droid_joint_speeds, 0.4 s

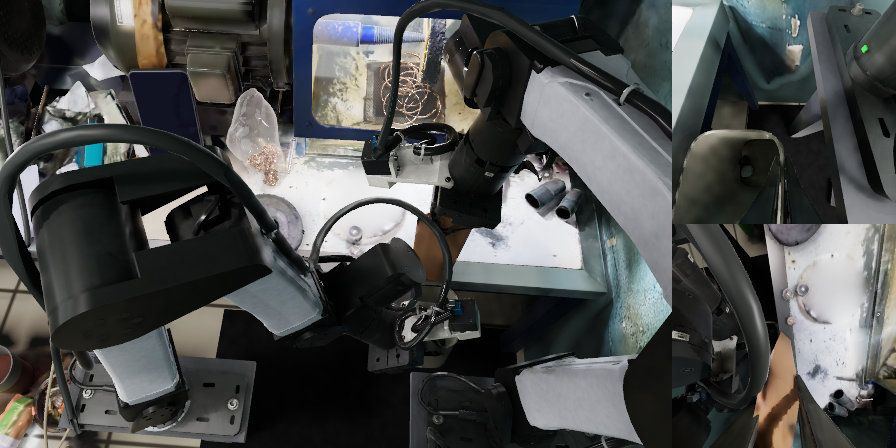R joints 18 80 65 -75 -10 -64, 205 -112 144, -4 18 -98, 99 -13 -7, 22. L joints -63 102 25 27 23 17, 93 -123 -9, -8 -71 -70, -100 2 8, 4. Camera -85 -8 680, 46 3 -89, 7 -100 0

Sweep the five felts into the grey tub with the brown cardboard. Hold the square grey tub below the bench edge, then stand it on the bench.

[0.01, 0.00, 0.00, -0.01, 0.01, 0.01, 1.00, 0.00, 0.00, 0.00, 0.00, 0.00, 0.00, 1.00]
